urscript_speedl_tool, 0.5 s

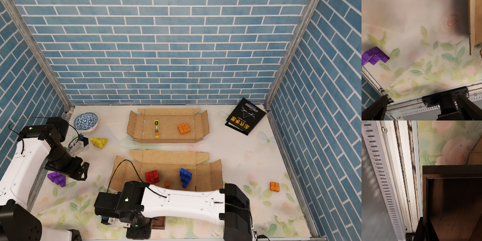R -117 746 172, -2 100 -1, 3 1 100, 4. L -391 725 346, 0 100 0, 95 0 -32, 91. Camera 895, 0 77 64, 100 0 0

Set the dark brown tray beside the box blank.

speedl(in_tool([0.004, -0.014, 0.143, 0.00, -0.05, -0.05]), a=5) # right
rq_move(255) # right
speedl(in_tool([0.000, 0.000, 0.000, 0.00, 0.00, 0.00]), a=5) # left
rq_move(0) # left
